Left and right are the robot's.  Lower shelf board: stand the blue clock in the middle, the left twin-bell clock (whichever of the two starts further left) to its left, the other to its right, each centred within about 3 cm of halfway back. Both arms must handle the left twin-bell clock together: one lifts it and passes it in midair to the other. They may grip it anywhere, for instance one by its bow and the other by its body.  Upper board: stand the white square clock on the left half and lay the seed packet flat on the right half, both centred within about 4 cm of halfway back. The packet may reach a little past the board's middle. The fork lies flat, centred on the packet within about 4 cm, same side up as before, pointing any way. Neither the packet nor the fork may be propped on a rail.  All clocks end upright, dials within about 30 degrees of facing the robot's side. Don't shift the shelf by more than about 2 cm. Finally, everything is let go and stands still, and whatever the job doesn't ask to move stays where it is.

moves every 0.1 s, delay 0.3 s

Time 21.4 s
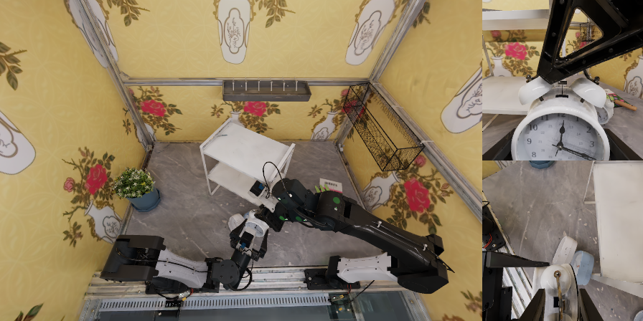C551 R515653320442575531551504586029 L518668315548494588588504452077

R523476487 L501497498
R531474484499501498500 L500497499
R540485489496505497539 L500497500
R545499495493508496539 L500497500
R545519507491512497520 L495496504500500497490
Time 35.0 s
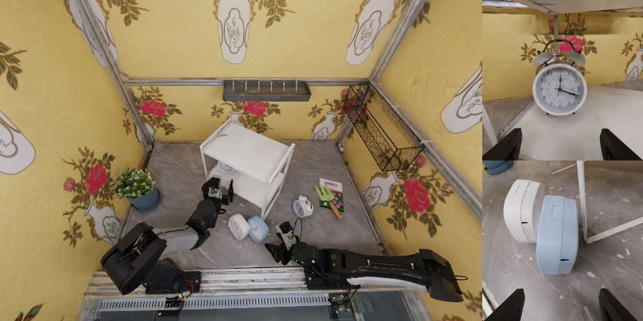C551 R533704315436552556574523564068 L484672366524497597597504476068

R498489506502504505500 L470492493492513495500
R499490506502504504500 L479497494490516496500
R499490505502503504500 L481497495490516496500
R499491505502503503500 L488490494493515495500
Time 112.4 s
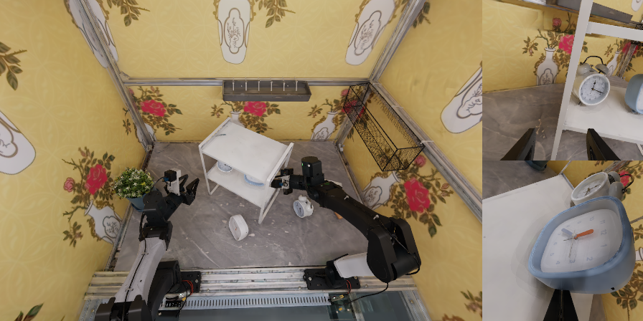C551 R530675365419543540502433574000 L456662361545506589589488456050

R485500512
R489500510
R492500508
R493500507
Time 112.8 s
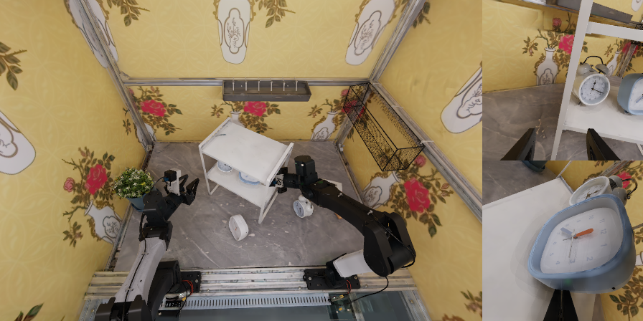C551 R525676366419543540502433574000 L456662361545506589589488456050

R492500507500500500500
R491501507
R495502504
R498503501
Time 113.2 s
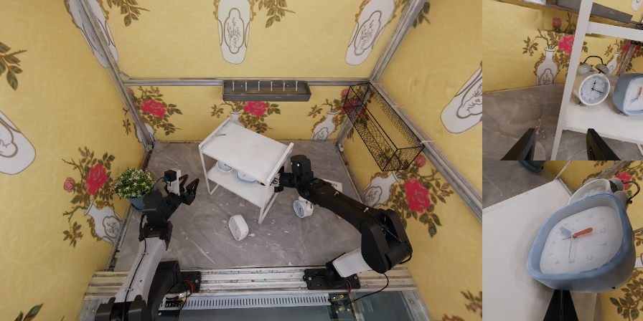C551 R522676367419543541502433574000 L456662361545506589589488456050

R500502501
R501503501
R501503501
R501503501
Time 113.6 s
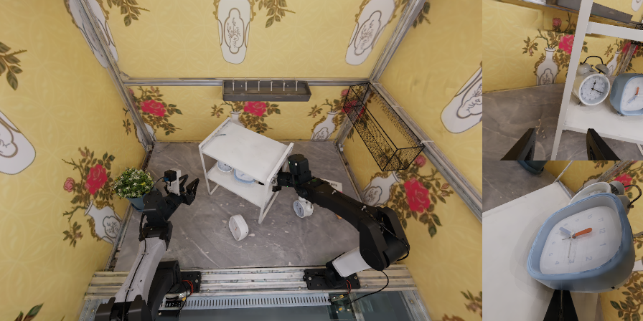C551 R520675368419542540502433574000 L456662361545506589589488456050

R501503501
R501503501
R501503501
R501503501
R501503500
R501504500
R501504500
R501504499
R501504499
R510506493498498499500
R518507486498496499500
R527507481498496499500
R533503479499496499500
R533500479499496500500
R531502479499495500500
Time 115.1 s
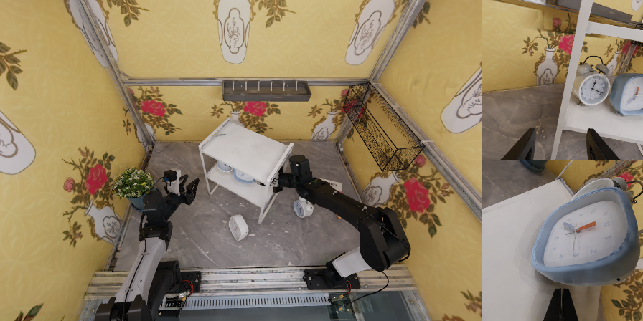C551 R523677367419543540502434575000 L456662361545506589589488456050

R531505478498495500500
R530506477498494500500
R531505478497495500500
R531504478496496501500
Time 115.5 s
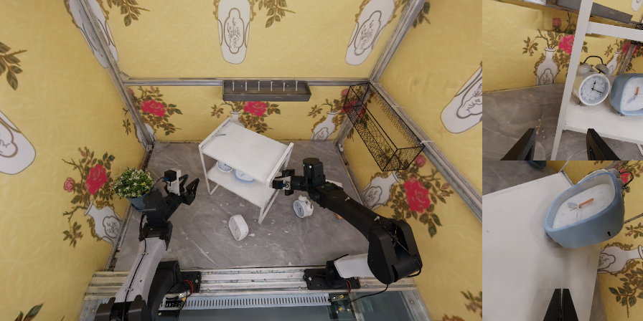C551 R534676364419543541502433574000 L456662361545506589589488456050

R531507480491503502500
R531509480486509503500
R528509481485512504540
R526506482484514505540
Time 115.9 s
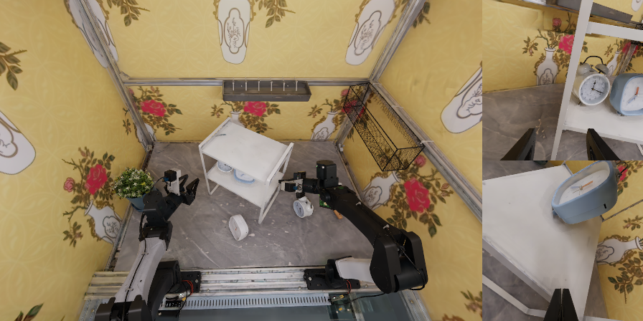C551 R545676361420543542503433574000 L456662361545506589589488456050

R524508482482516506532
R523510483480518507509
R523513483478520507505
R523514484477521507500
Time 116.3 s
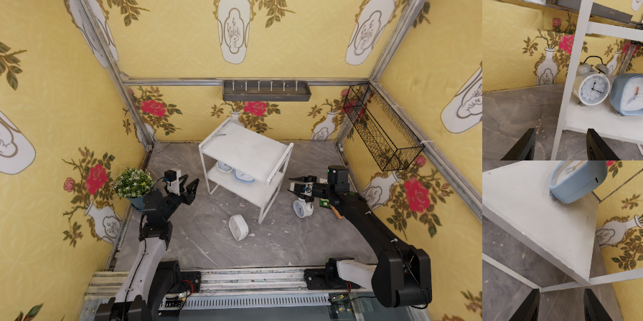C551 R553676358424544548515441579041 L456662361545506589589488456050

R523514484476522508500
R523514484476522508500
R523515483476523508500
R522516483476523508500
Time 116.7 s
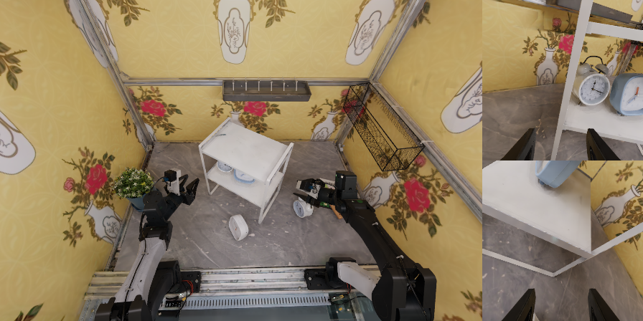C551 R559676355431547555534454582047 L456662361545506589589488456050

R522513484477523508500
R522510485478523508500
R522509485479523508500
R522507485480523508500
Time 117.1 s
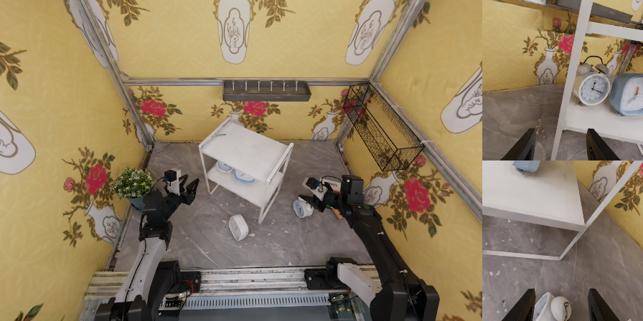C551 R565677353440553560555472579047 L456662361545506589589488456050

R522506485480523508500
R521505485481523508500
R515503488486517506500
R513503488487515505500
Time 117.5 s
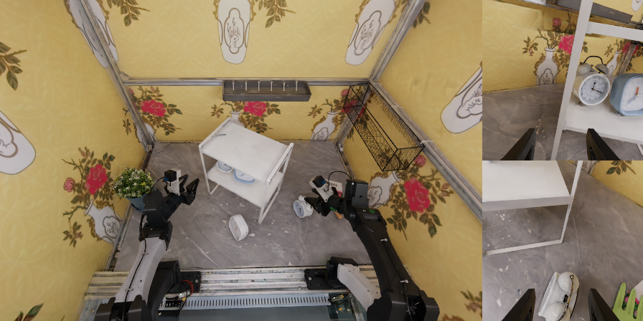C551 R571679350450560562573490568047 L456662361545506589589488456050

R512502489488514505500
R513501490489513504500
R510500491491510503500
R509500491492510503500
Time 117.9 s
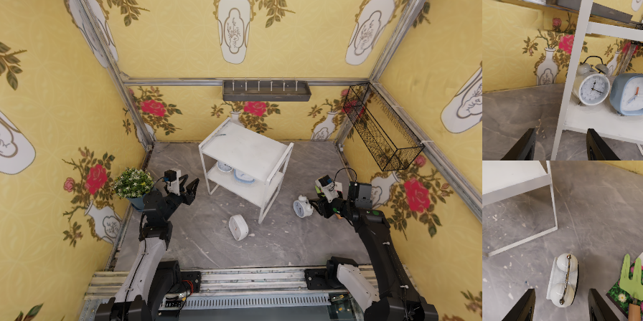C551 R576680349457566561584504555047 L456662361545506589589488456050

R508500491492510503500
R508499492493509503500
R505499494495505502500
R502500495497502502500
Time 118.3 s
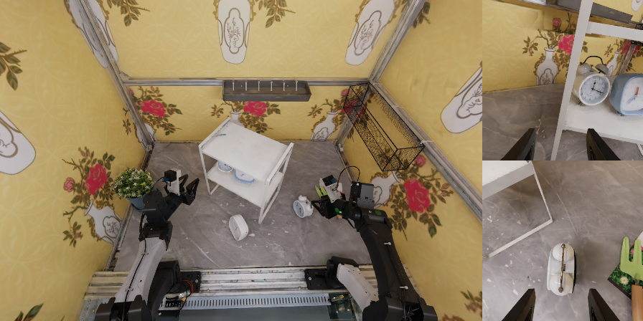C551 R579681347461570560589511545047 L456662361545506589589488456050

R500500496
R500500496
R500500496
R500500496
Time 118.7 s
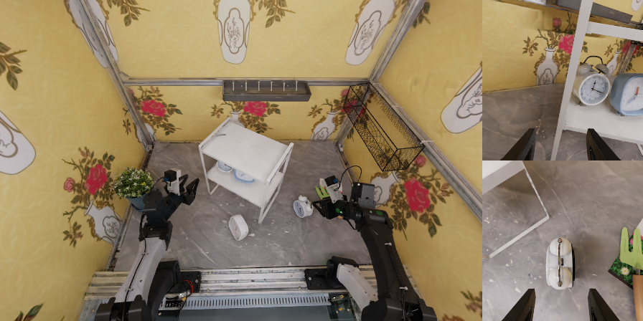C551 R580682347463572559591514540047 L456662361545506589589488456050

R500499496
R500500496
R499499497
R499499497
R499499497
R499499497
R498498498
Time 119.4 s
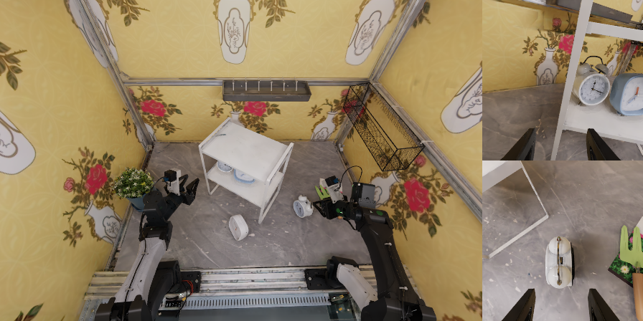C551 R580682347464572559591514539047 L456662361545506589589488456050

R498498497
R498498498
R498498498
R499498499
R499497499
R495505504
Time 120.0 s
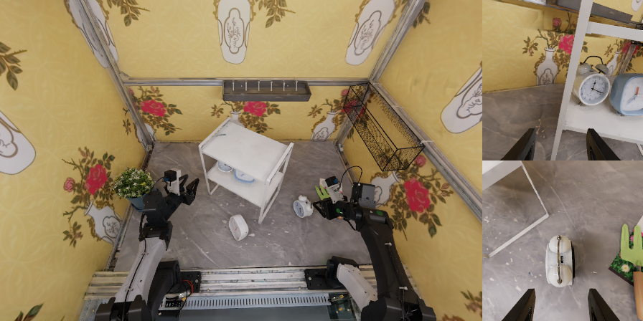C551 R580682346464573558591515539047 L456662361545506589589488456050

R492513509499499500500
R489520514
R489524517
R491523519
R494517519
R497510517503502499500
R498508515503502499500
